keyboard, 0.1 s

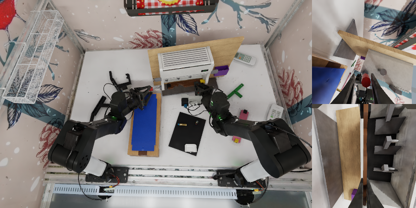R 136 721 408, -37 19 91, -2 -98 20, 6. L -90 728 385, 70 22 68, -5 -93 35, 34. Camera 853, -7 92 39, 100 8 0

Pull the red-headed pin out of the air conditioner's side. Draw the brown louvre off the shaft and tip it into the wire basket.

R> a2 x6 L> z2
